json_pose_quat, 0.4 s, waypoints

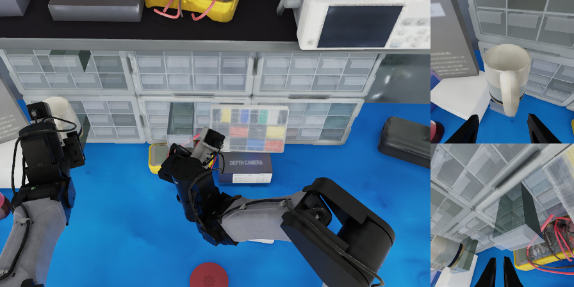R 362 82 173, 93 31 -19, 9 -71 -70, 11. L 356 343 207, 85 34 -41, 37 -93 -1, 56. Camera -141 -2 820, 63 0 -78, 1 -100 1
{"right": {"position": [0.362, 0.082, 0.173], "rotation": [0.334, -0.752, 0.179, -0.540], "gripper": 0.011}, "left": {"position": [0.356, 0.343, 0.207], "rotation": [0.108, -0.825, -0.154, -0.533], "gripper": 0.056}}

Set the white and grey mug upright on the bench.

{"right": {"position": [0.356, 0.075, 0.160], "rotation": [0.313, -0.759, 0.182, -0.541], "gripper": 0.010}, "left": {"position": [0.354, 0.340, 0.204], "rotation": [0.098, -0.828, -0.161, -0.528], "gripper": 0.057}}
